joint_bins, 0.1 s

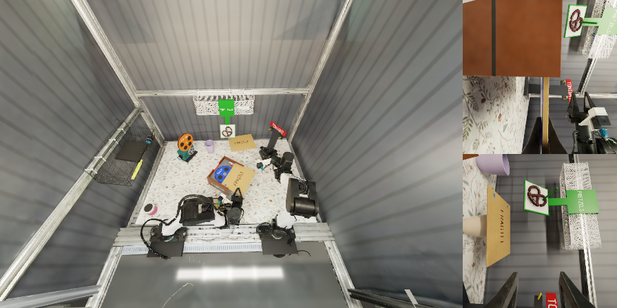R joints -12 91 41 47 -50 -92, 428 -256 234, 78 63 -2, 3 0 100, 44. L joints -81 133 55 77 -72 -91, 226 -98 91, 99 -15 -1, 1 0 100, 4. Camera -135 -67 901, 63 1 -78, -2 -100 -2

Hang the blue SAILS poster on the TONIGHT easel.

128 128 128 128 128 128 119 125 132 136 127 124 131 0
